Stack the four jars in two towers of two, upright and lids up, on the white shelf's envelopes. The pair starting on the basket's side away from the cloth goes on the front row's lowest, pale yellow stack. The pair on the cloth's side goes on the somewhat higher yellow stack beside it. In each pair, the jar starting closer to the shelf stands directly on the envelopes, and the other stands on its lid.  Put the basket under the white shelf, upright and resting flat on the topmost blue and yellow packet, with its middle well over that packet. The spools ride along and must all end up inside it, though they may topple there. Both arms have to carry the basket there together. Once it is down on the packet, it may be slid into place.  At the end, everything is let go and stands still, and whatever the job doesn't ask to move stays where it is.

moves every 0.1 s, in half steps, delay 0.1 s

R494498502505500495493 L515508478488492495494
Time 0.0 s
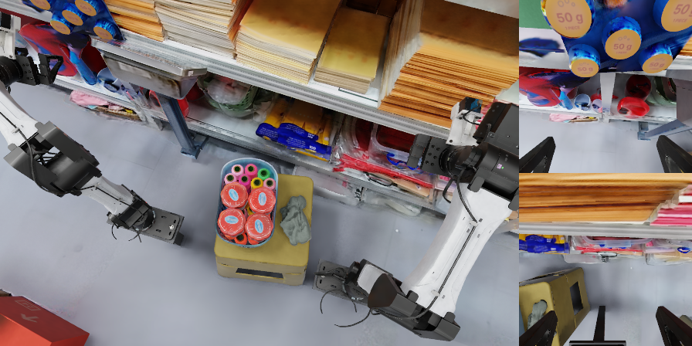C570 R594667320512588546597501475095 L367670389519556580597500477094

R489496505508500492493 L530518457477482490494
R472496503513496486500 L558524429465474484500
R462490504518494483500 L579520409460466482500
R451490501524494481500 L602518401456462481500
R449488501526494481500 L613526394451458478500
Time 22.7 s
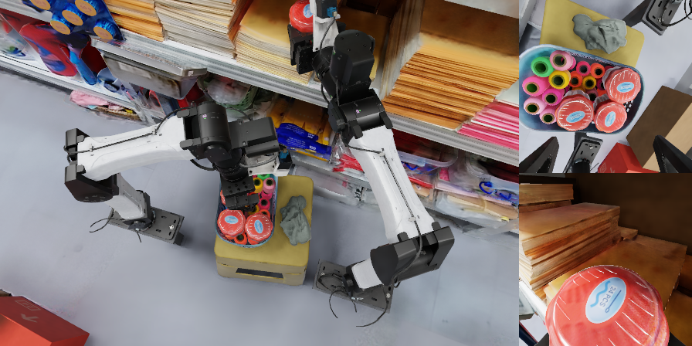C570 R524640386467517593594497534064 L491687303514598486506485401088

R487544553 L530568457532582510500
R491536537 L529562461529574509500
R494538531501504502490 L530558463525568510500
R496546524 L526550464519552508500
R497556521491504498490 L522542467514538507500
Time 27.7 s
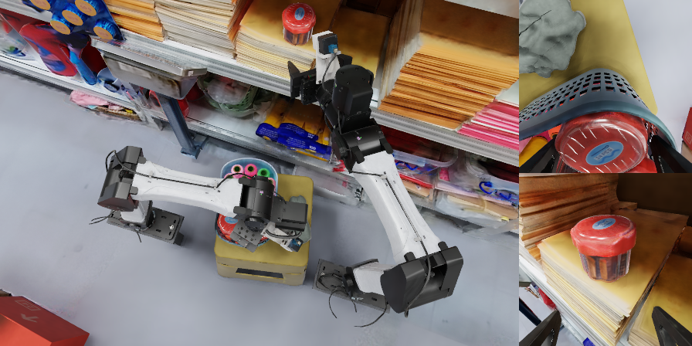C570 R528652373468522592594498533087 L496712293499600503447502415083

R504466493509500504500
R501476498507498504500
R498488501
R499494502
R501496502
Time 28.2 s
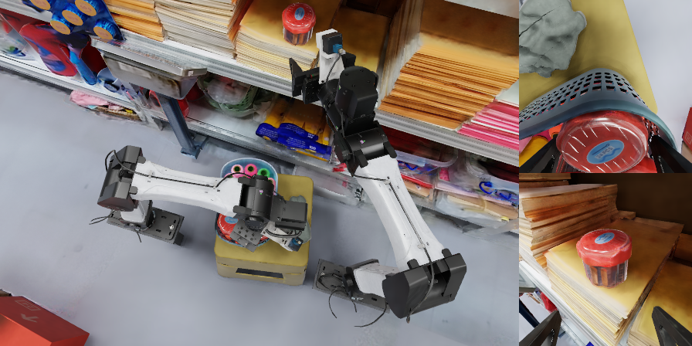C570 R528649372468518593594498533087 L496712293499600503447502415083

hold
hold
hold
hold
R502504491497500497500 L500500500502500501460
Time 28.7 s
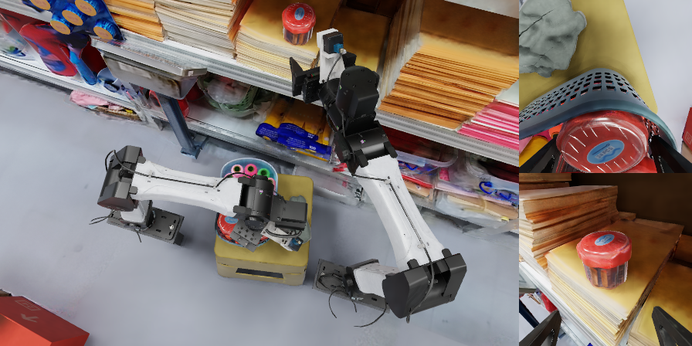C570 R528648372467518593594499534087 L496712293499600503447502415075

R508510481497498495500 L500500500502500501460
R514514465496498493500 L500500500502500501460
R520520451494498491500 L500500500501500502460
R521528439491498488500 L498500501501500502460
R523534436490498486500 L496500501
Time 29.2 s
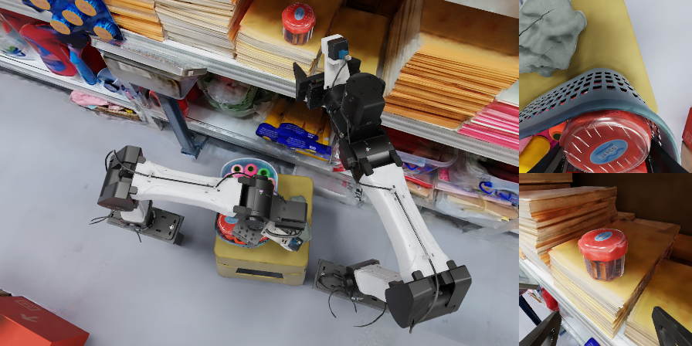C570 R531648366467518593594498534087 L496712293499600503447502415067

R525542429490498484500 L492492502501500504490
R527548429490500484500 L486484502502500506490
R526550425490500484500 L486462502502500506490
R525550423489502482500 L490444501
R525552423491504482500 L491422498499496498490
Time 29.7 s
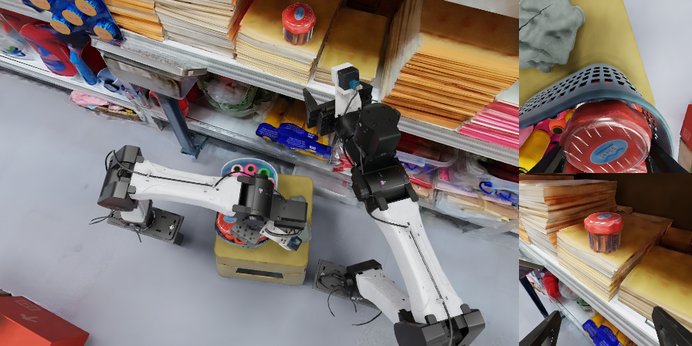C570 R536651350468520592594493534087 L495706293498600503447502415067

R525554423493504481500 L491412496497492490490
R524558426493508481500 L485416506488468487490
R518560427494508479500 L482418517481442482490
R510560429496508478500 L480426534475416482490
R509562433496510478500 L484434543468400481490
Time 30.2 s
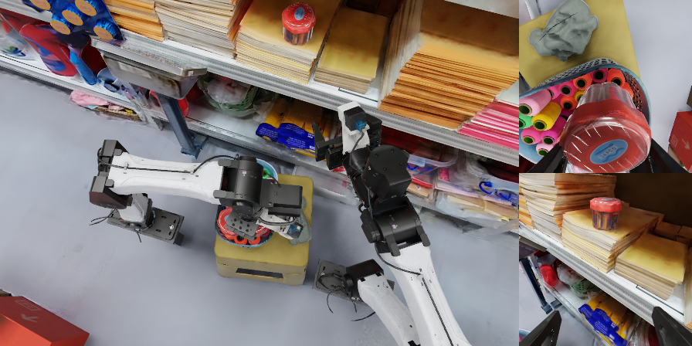C570 R539656335471520593594486532087 L492693296506600499466501406067

R503564441498512478500 L492448550465392484490
R500564446500514477500 L495460553463390487490
R492562453503514479500 L505474557463390491490
R487562460503514479500 L513480559461390494490
R477556467505514480500 L526484561461388494490
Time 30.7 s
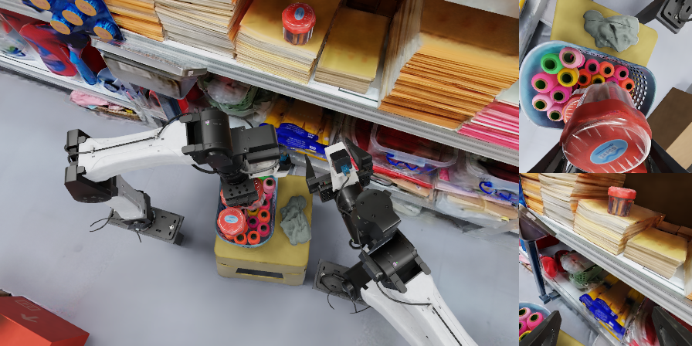C570 R533666321470519594591476534087 L489686310517598489541482410067

R472548472510514483500 L537484563463388491490
R464544481513514486500 L549482562462388489490
R460540488513514488500 L558482563460388490490
R451538501512512489500 L567484559458388490490
R444538508510510489500 L570486554456388491490
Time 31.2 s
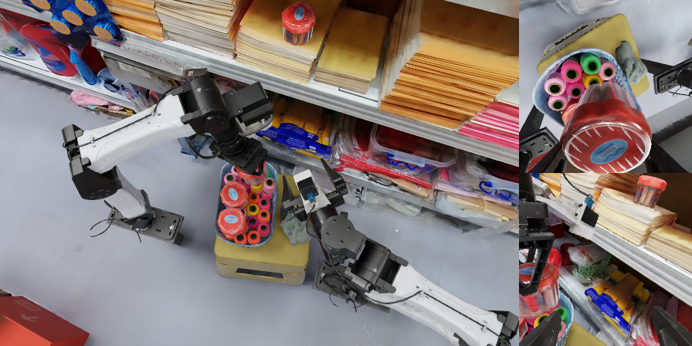C570 R521675316470517594588467534087 L495684322528595485588469464067

R442538523508508490500 L569486542456392491490
R440534532508504490500 L567482536456396489490
R454526553506502492500 L561482529462412489490
R468520568505500495500 L556484525468428490490
R485514570503500497500 L544488517481456491490
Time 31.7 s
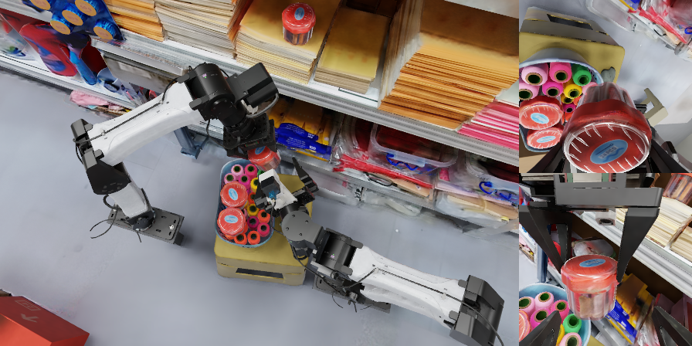C570 R512685326475519595586460531087 L503682326537591484592467522067

R485508562504500499500 L532492512489480490490
R484502541503498497500 L525492510496492491490
R490498532501500498500 L522492505497498490490
R494490518 L521494503498500492490
R494488510 L521494503498500492490
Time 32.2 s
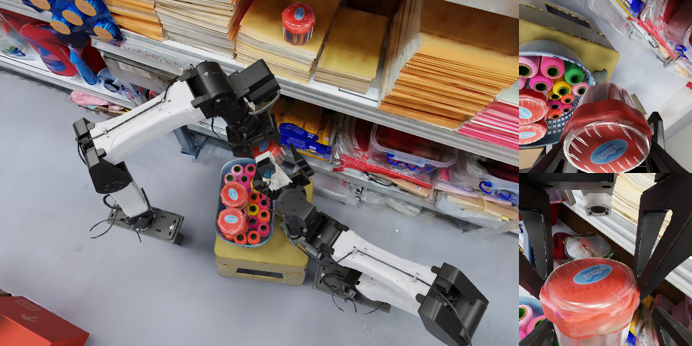C570 R510688333475521595586459531088 L505681327539591484590466527067

R495490505 L519494503498500492490
R495492505 L518496504498500492490
R497496505 L513496503
R497496505 L509498504
R497496503 L505500503
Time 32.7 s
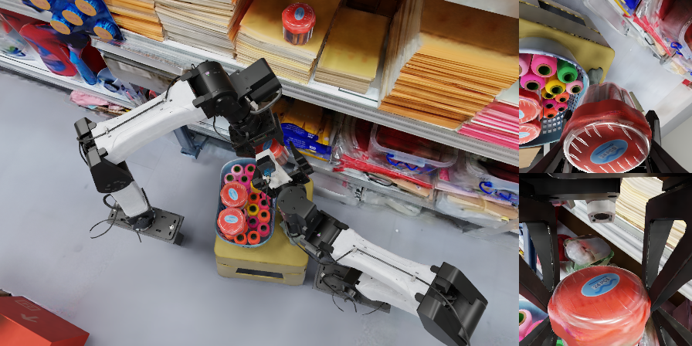C570 R510687333475520595586459531088 L507681327542589483589464528067

hold
hold
hold
hold
hold
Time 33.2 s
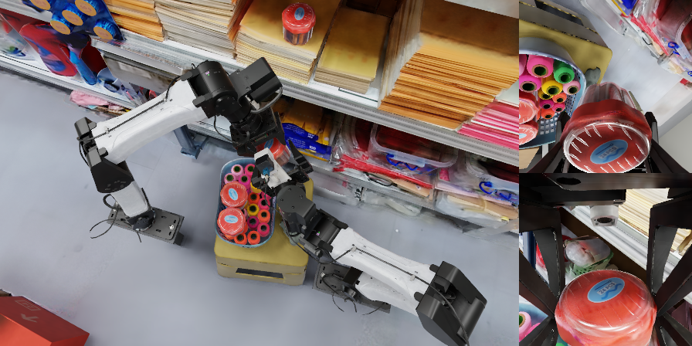C570 R510686334475519595586458531088 L507681328542589483589463528067

R502502499499502498460
R502502501500502500460
R502502501500502500460
R504502501500502500460
R502502499500502500460
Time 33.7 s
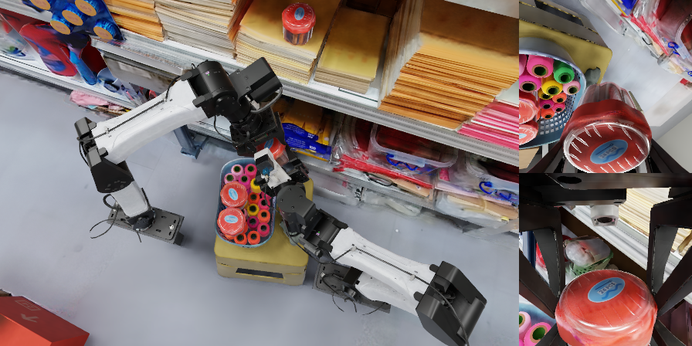C570 R510686334475519595586458531064 L507681328542589483589463528067

R502502499500502500460
hold
R504502501
R504502501
R504502501
R504502501
R504502501
hold
R504502499 L494502500499500502522
R503504497 L491500496499500504522
R506504492499502498490 L481490497498500507520
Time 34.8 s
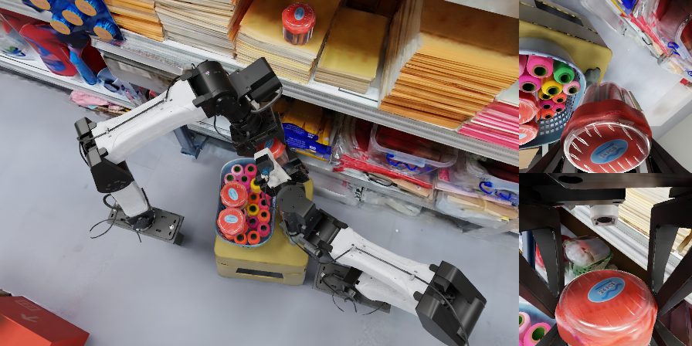C570 R511686334478519596586458528064 L507681328542589483589464528088

R504506484 L470478495496502507500
R501508473498496499490 L467458500497502505500
R499508463496492499490 L466444505
R506486469496486507490 L459442509499496498500
R519468485498484515490 L450444513501490496500
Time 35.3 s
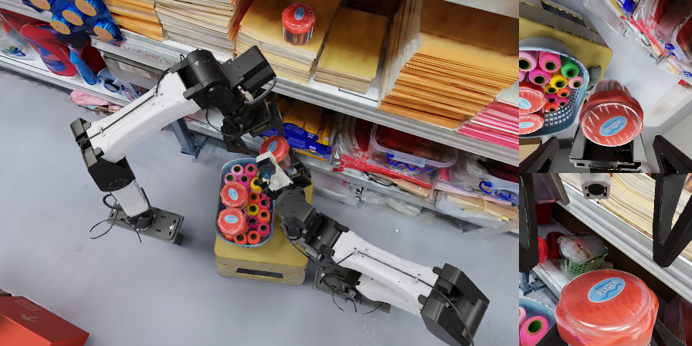C570 R512686331479519596586457528064 L503672330543589484588463530088

R531436508500482525490 L439458510501484496500
R532416527502482531490 L435452505502480493500
R524384545503478536490 L438464493503480495500
R511354557507474542490 L443486486499478502500
R508338568510472545490 L453514479494478510500
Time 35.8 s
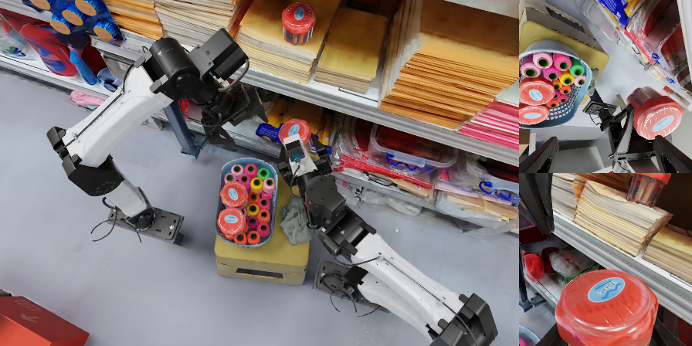C570 R526664342478510597594476523064 L493666331547587489582461542088

R499344575509470541490 L460528480493478514500
R493358583507468535490 L467538476494478516500
R488364588509468533490 L472540472496480516500
R484376595509472527490 L479546466496482516500
R478386599510476522490 L483548465496484518500
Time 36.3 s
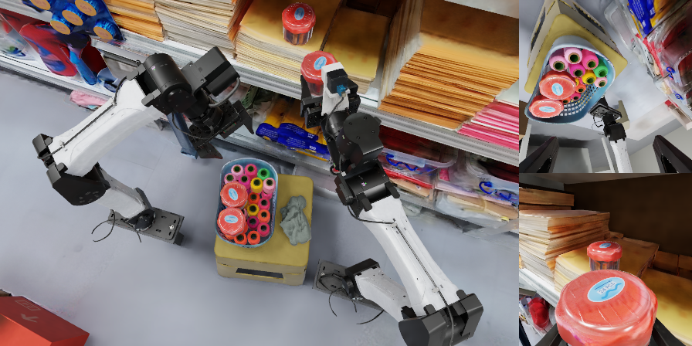C570 R531636365474497597597495526064 L487676325537592487580475554088

R464422598507480513490 L486552464494484518500
R453452597505484505490 L490556463494484518500
R449480588502486501490 L490558463494484518500
R451488581502486499490 L490556463496486518500
R458488561502486501490 L493552465496488518500
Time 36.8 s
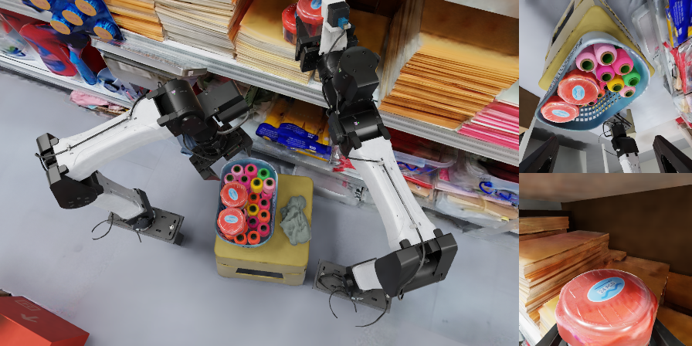C570 R526631387473495596596497527064 L486689317525595482578491561088

R464484545504486501490 L493552465496488518500
R471490524504486501490 L491548467498490515500
R476494510504488501490 L492548469498492515500
R477500500504488501490 L491538475500496515500
R479506497502488499490 L491532480499498513500
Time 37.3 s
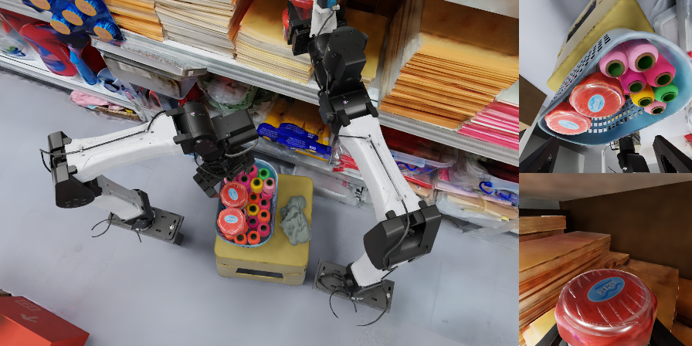C570 R524631393473494596596498527064 L485698310517596479576500565088

R481506497502488499490 L491522488501500510500
R481506497502488499490 L490516492502500508500
R482506496502488499490 L493508496503500505500
R482506496500488500490 L493506498503502505500
R482506496500488500490 L491506498503502505500
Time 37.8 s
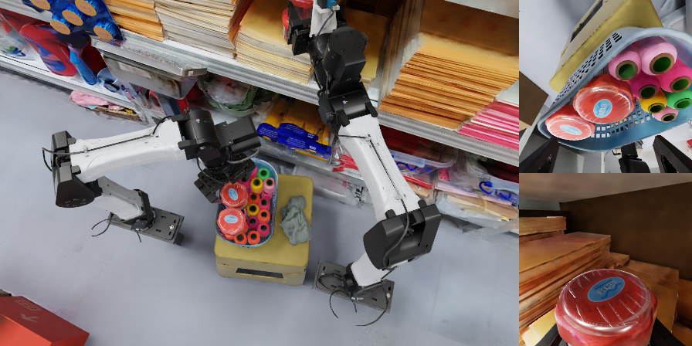C570 R523631393473494596596498527064 L485700309516596479576502565088

R481506497500488500490 L491506498503502505500
R482506496500490500490 L491504498502502506500
R487506497500492500490 L493504498
R492506500 L494502500
R496506499 L493502498
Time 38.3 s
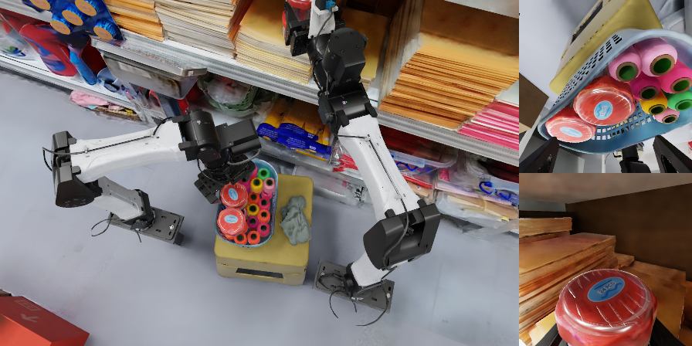C570 R521631392468493594595498532064 L484700309515597480576502565088

R498506501 L495500497
R501506502
R501504502
R501504502
R501506502
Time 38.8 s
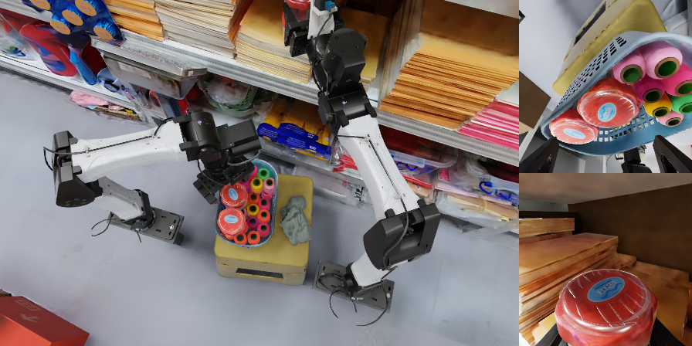C570 R521631392468493594595498532064 L483701309513597479576504565088

R501504502
R502504501
R501504502
R501504502
R501504502
R500504500498500499525 L511508501501498496485
R500502500498500499525 L519520501502498493485
R499500498498500499522 L519532501502498493491
R501494496 L515540500
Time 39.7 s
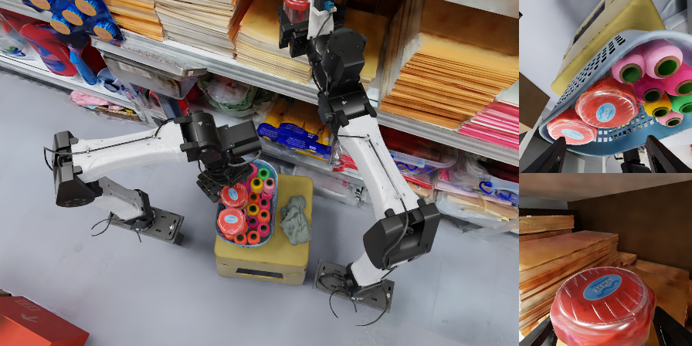C570 R521633392468495594595498532087 L484703308514597480576503565073

R504486484 L511538503
R507482473 L511536503
R517482448 L509532504501500496500
R525474421507500502500 L507530502
R533454398511500503500 L505522503501500498500
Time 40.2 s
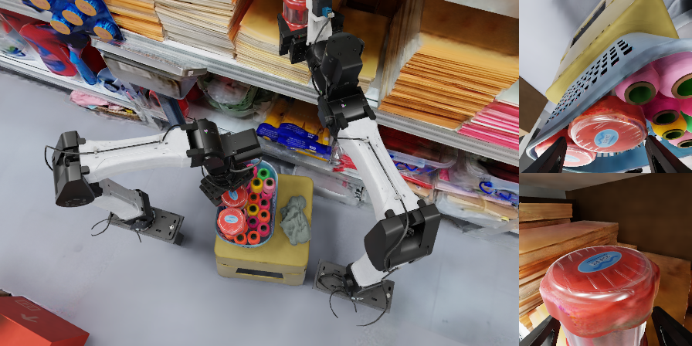C570 R522639389468501595595498532087 L484709308514597479576503565073

R538438391514500505500 L502520501
R531442407514500505500 L502512501
R524456427511500503500 L502512501
R514474457509500502500 L500508500
R508486477 L498508501
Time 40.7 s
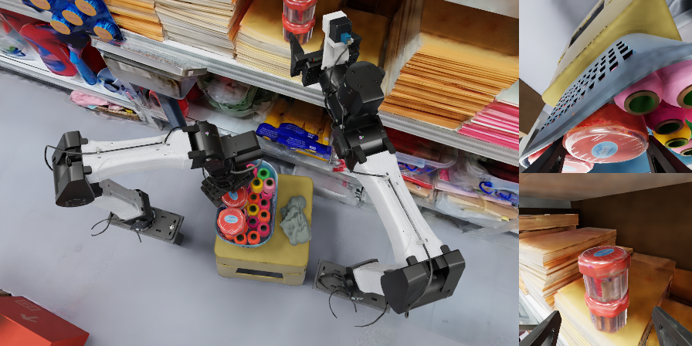C570 R527633374468496594595498532087 L485711308514597480576503565073

R507484486 L498508501
R507478486 L498506501
R504476484506500500500 L498506501
R502478485506500500500 L496502501
R503480487 L494502500
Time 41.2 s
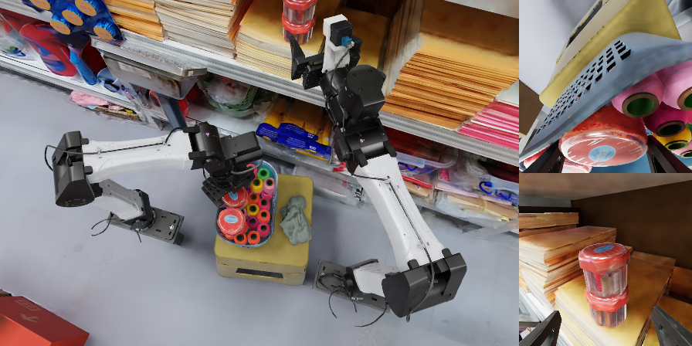C570 R527632373468495594595498532087 L486711308515597480576502565073

R504488493 L494500500
R502496499 L494500500
L494500500
L494500500
L494500500
L494500500
R503516487497504495500 L494500500499500504460
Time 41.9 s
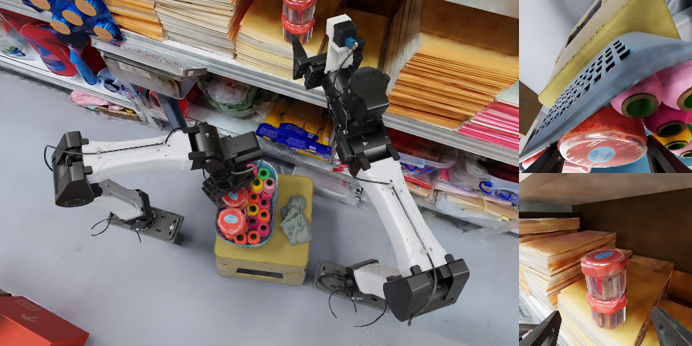C570 R528631372468494594595498532087 L485712308515597480576502565070

R507530471495510489500 L494500500499500504460
R509548446492512484500 L498500501501500502460
R505552426491514482500 L498500501501500502460
R506560412490516478500 L496500501499500502460
R507572407488518476500 L496500499
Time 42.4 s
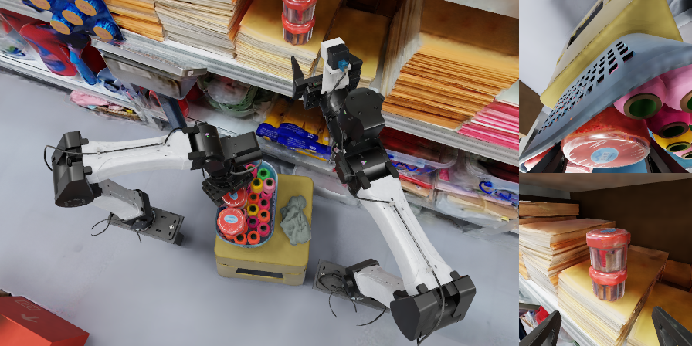C570 R528639361471500596595491529087 L485712308515597480576502565067

R508584403487518474500 L491492498499500504490
R510592402485520473500 L486484495498500507490
R508596403486518471500 L482464494498500509490
R506596405488518470500 L482444494496500509490
R502596413489516472500 L493420496499504504490
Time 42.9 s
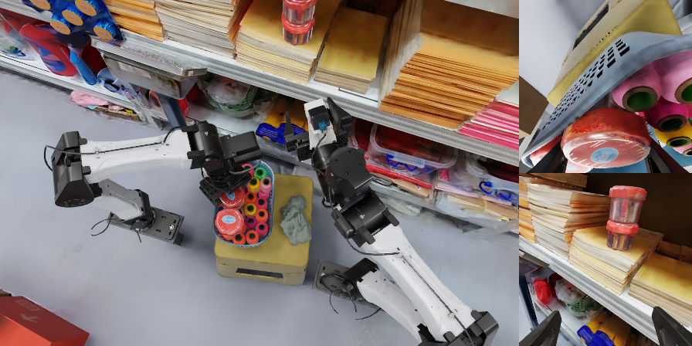C570 R525655338475509596594479526087 L483708308511597479576505565067

R497594418491514473500 L499406498500506500490
R490586430493512475500 L528408522504520484490
R484582438494508477500 L557416543507532471490
R476572457497506480500 L586428568512544458490
R470564471498504484500 L603434587515548448490
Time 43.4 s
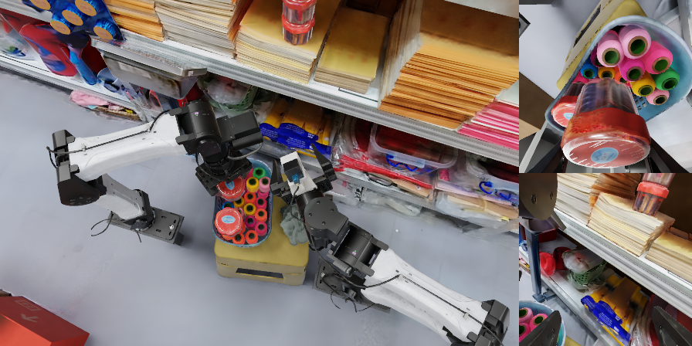C570 R518673322474518595589466530087 L486691313515597482583498556067

R462552496499502488500 L615440584516550442490
R454542514500500492500 L621440576515552438490
R460530546 L619446558514546443490
R468518566504498499500 L611450545511538446490
R481506571505500503500 L584462528508524459490
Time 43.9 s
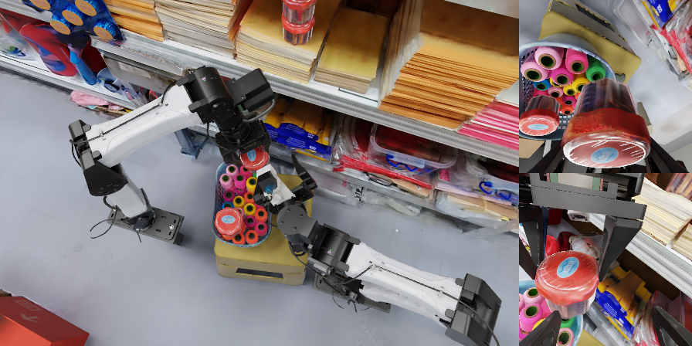C570 R511685326476523594585458532087 L500684326531593483591476533067

R484500566503500503500 L559470520504512468490
R485496547503500503500 L549470504499508473490
R493490537503504503500 L543470497498506476490
R498480525505504505500 L540472496496506476490
R501474518505504505500 L538474496496506478490
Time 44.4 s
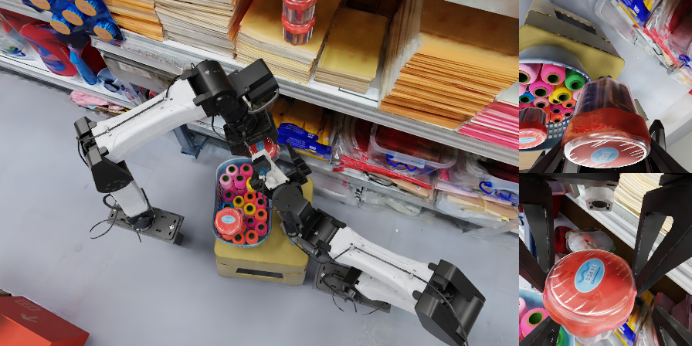C570 R509690333476525594584457533087 L503684330535592485591470530067

R502474514505506505500 L536474497497504480490
R502472514505506505500 L536474495497504480490
R501474512505506505500 L532478498497504482490
R499476513503504505500 L528486503500502485490
R500482508 L520492505501502489490
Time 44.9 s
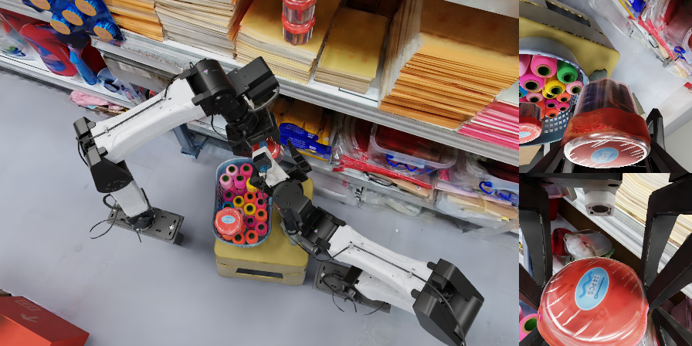C570 R509687335477523594585458532087 L505681328541590482589466530067

R499492504 L514496507503500495490
L508498506
L503500505
hold
L496502501
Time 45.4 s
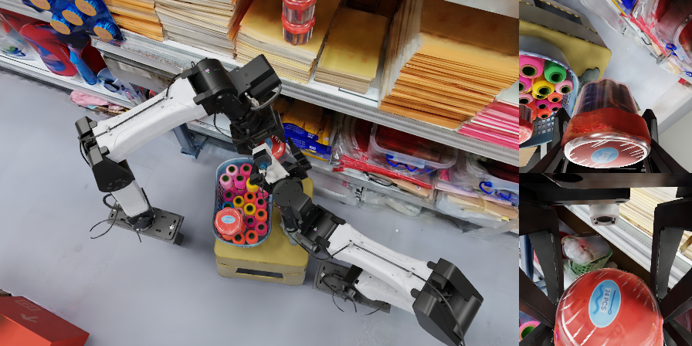C570 R509686335477523595585458531087 L507681329543588482588463529067

L496502501
L496502501
L496502501
L496500501
L496502501
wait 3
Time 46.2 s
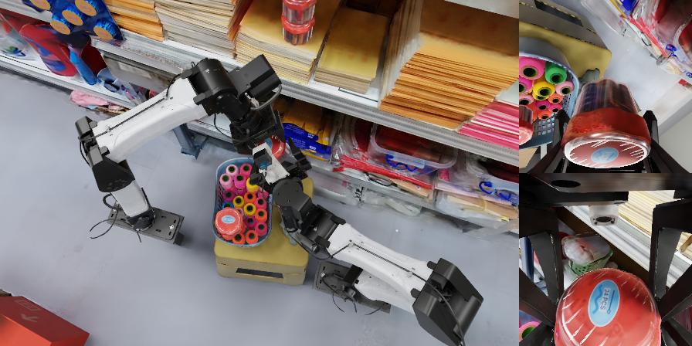C570 R509686335477522595586458531087 L507681329543589483588463529067

R500502500499500498460
R502502499499500498460
R502502499499500498460
R500502500499500498460
R500502500499500498460
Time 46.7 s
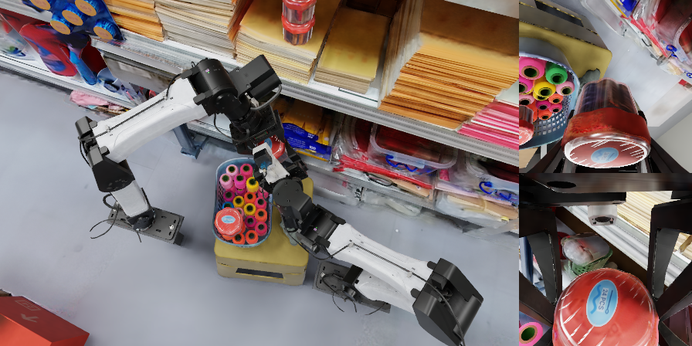C570 R510686336477522595586458530066 L507681329542589483588463529067

R500502500499500498460
hold
hold
R502502499 L495500497498500501522
R504502499 L491498496499500502522
R506504492 L481488492497500505520
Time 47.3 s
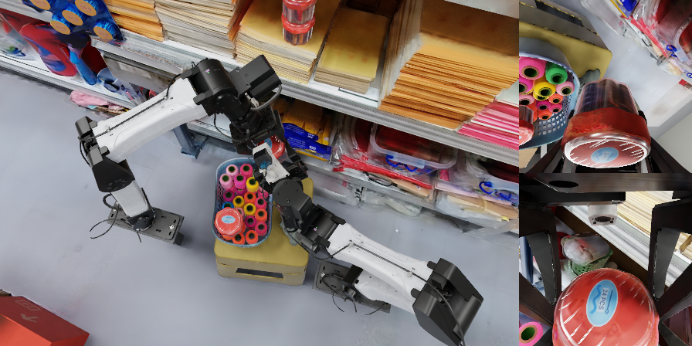C570 R510687335478524595585458531066 L507681329542589483588464529088

R507500488 L473474491497500505500
R511500479502502501490 L468454490499502502500
R517502471 L469434492
R537496476500508508490 L463432493507510494500
R556490485499514513490 L455440493510514491500
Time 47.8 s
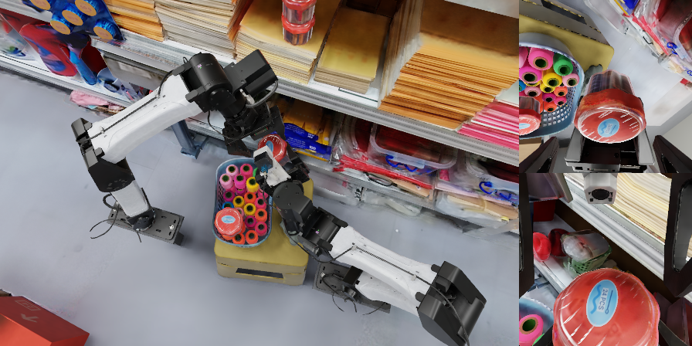C570 R511687333478524595585457530066 L504673327543589483589463527088

R575466509499524521490 L444464492515520494500
R586454527498530525490 L444472490519524493500
R589434549499536527490 L447492481520532499500
R584408561502538532490 L451510478522536505500
R577390573505538534490 L459530471523542510500
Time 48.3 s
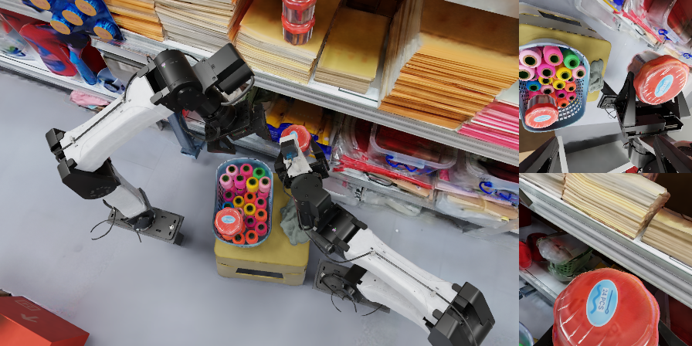C570 R529673341498521598595471508066 L493668323544589486590457507088

R573394582502536532490 L464540464524546514500
R568408592502534531490 L470544456525550516500
R565414597501532529490 L472546456525552516500
R557428601503528528490 L474552455525552518500
R552434602507526525490 L478556456526554520500
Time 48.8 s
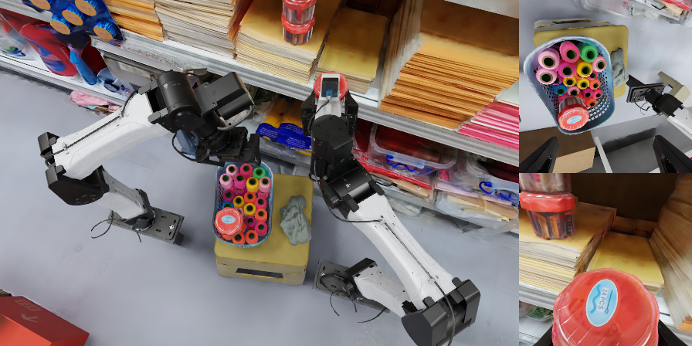C570 R543654360519520596598486484066 L487677314531594485591466476088

R543458600508520521490 L483556457526554520500
R536474598507514519490 L485558460526554520500
R527500586507506513490 L488558462524552521500
R519512574506500509490 L490560463523552519500
R510520553508498506490 L495560464522550519500
